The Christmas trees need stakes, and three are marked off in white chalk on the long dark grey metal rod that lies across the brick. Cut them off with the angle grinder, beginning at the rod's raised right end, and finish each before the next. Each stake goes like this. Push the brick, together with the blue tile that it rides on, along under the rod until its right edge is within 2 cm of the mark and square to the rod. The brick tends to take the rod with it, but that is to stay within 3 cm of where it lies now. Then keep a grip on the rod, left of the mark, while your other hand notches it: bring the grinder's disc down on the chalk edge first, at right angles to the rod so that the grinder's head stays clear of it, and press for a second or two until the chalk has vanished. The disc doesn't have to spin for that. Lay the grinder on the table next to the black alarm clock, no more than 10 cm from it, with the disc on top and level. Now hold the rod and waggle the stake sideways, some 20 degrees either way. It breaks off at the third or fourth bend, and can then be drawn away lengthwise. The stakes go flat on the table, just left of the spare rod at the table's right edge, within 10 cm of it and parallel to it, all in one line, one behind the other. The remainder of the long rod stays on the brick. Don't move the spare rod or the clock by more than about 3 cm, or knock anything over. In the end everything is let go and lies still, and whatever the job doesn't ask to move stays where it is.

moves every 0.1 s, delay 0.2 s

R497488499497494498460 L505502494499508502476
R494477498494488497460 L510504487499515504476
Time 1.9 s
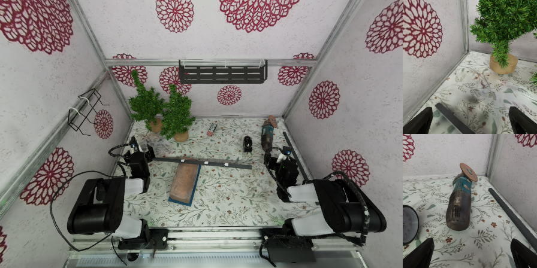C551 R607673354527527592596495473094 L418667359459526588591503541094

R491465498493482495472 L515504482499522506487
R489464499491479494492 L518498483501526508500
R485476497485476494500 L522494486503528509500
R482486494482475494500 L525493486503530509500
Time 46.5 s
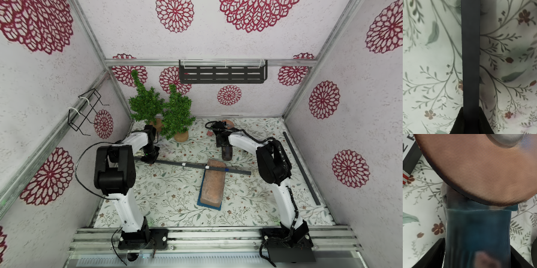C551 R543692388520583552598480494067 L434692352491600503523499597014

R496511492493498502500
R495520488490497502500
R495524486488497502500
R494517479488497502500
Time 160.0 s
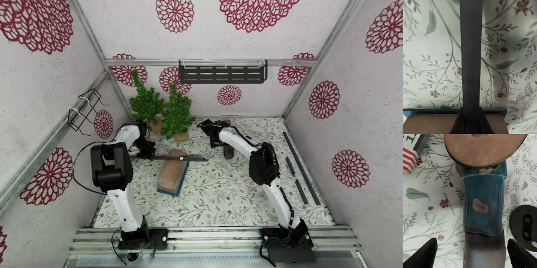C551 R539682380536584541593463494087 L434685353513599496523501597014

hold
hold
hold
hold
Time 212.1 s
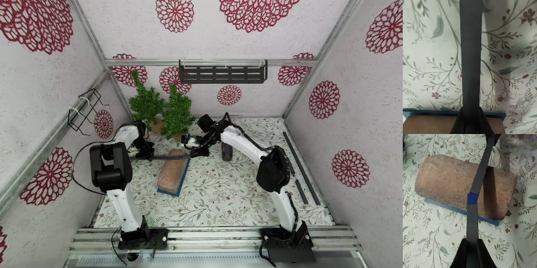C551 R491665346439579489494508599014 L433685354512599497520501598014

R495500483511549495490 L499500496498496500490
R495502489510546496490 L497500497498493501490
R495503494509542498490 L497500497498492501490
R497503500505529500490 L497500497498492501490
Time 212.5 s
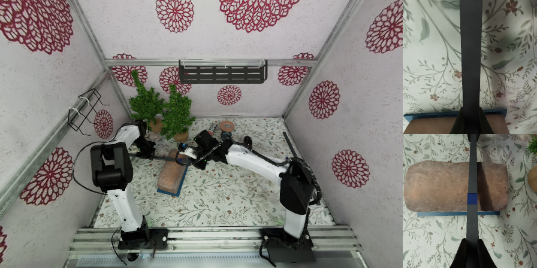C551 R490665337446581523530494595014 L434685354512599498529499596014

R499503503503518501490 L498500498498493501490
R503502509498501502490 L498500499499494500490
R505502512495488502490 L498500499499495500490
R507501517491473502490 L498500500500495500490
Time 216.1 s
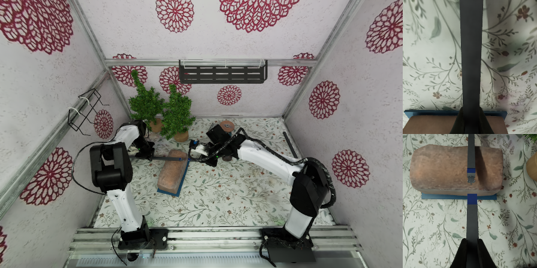C551 R502662338443582512522501598014 L433685353512599496522501597014

L503501500
L503501500
R515500506501504500490 L503501500500500498532
R529498512501508501490 L503501500500500498532
R532498512501509501490 L501501499500500499524
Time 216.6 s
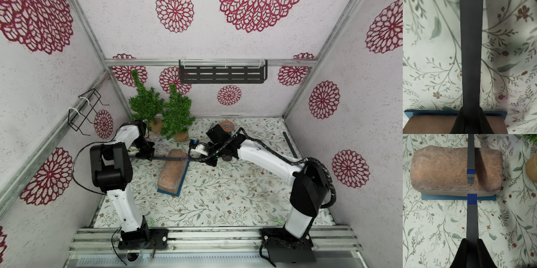C551 R502661339443581512522500598014 L433685353511599496522501598018

R540496516502511501490 L496501494
R541496517503511501490 L494501493
R536500513502510501490 L494501493
R538500515502511501490 L495501493
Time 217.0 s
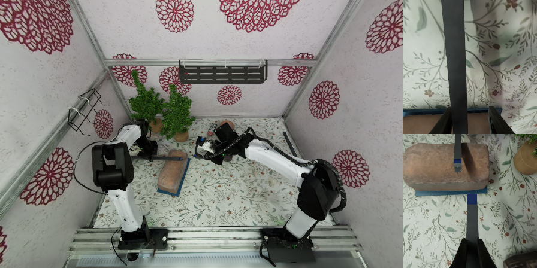C551 R510660342443580518529499596014 L436685355513599499523498597045

R540500516502511501490 L497501493
R536501514502510501490 L499501494
R539500515502511501490 L500492496
R539500514502511501490 L500482498
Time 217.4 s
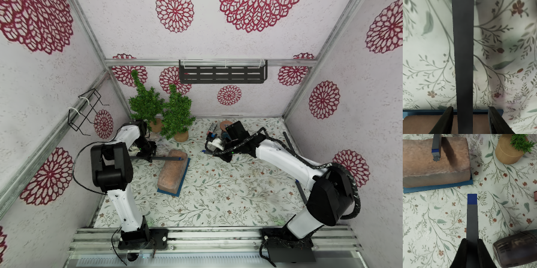C551 R522658346444579525539498592014 L434685354513599498521500598045

R535501511502509501490 L500479500
R538501513502510501490 L499472504
R540501514502511501490 L499469504
R535503511501509501490 L499470504
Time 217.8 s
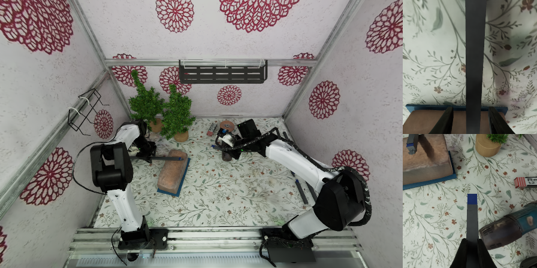C551 R532657351446577533549496587014 L434683352513599494522503598045

R537503512502510501490 L500468503
R538503512502510502490 L500466501
R533503509501508501490 L500469501
R537502512502509502490 L500476501
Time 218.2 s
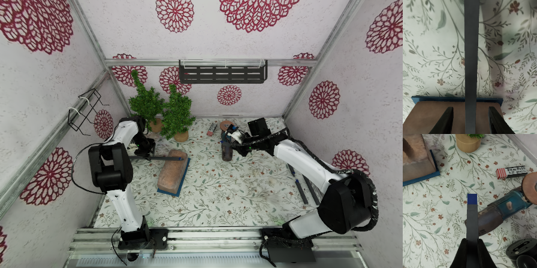C551 R543656356449576541558495581014 L434677353513599494522503598045

R538503512502509502490 L500484501
R532504509502508502490 L500488502
R536504511502509501490 L500489503503501500500
R537503512503509501490 L500489505504501500500
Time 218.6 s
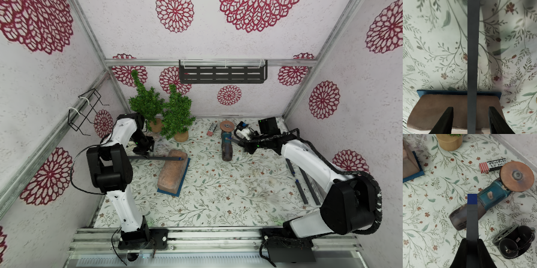C551 R555656360453574547567496574014 L434673353513599494522503598045

R532503510502508501490 L499489505504501500500
R537504511502509502490 L499491505504501500500
R538504511502509502490 L500493503
R533505509502508502490 L500496502
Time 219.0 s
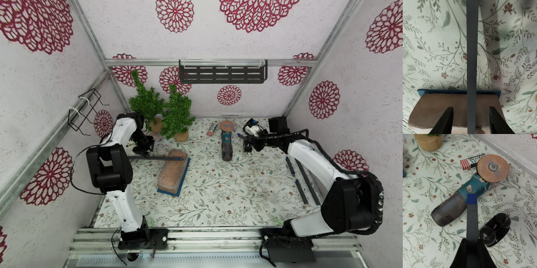C551 R566656365457572554574495567014 L434671353513599495522502597045

R536507510502509501490
R536510511501509501490
R532510510501508501490
R536515512501509502490
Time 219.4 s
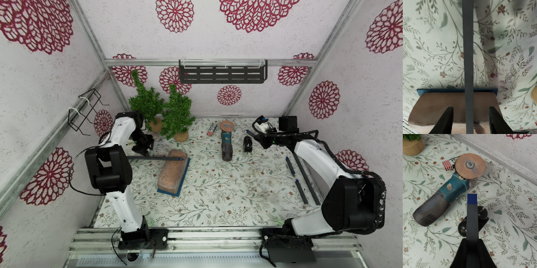C551 R577654369461570560581494559014 L434670354513599497523500597045

R537519514500510502490
R531522511499508502490
R534525511499510503490
R535526512500510503490
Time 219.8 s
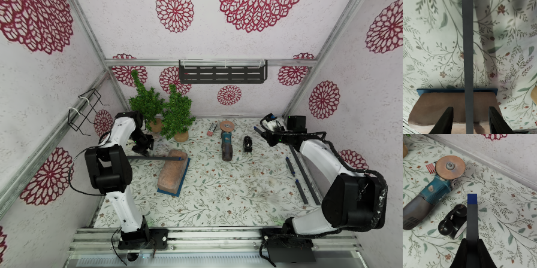C551 R587654373467567566586493550014 L434670354513599497523500597045

R530525511499509503490
R533529511499510503490
R534531512500511503490
R529529510500510502490
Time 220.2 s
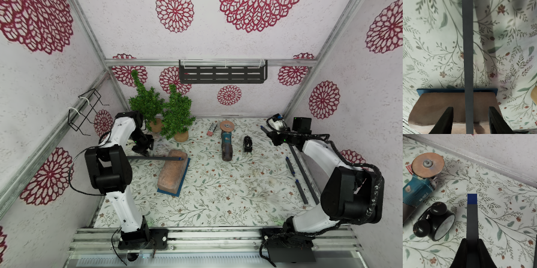C551 R597658376472565570591494542014 L434670354513599497523500597045

R533532510500511502490
R534534511501512502490
R532532510501511502490
R536535510500512502490
